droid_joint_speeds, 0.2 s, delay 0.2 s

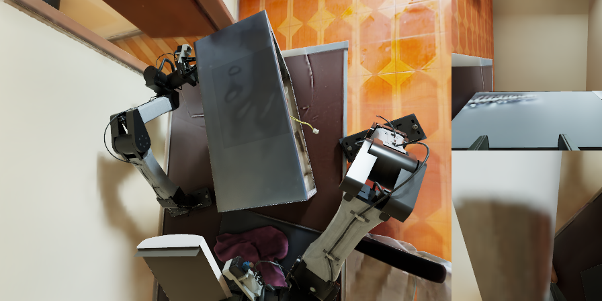R joints 132 112 85 18 51 66, -264 142 292, 16 98 -9, 49 -16 -86, 31. L joints -14 133 74 58 77 -89, 436 69 149, -2 -100 0, 0 0 100, 55. Camera -75 -175 842, 24 34 -91, -28 -87 -40

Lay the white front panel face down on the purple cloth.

[0.08, 0.20, -0.27, 0.50, 0.08, 0.44, 1.00, 0.00, 0.00, 0.00, 0.00, 0.00, 0.00, 0.40]
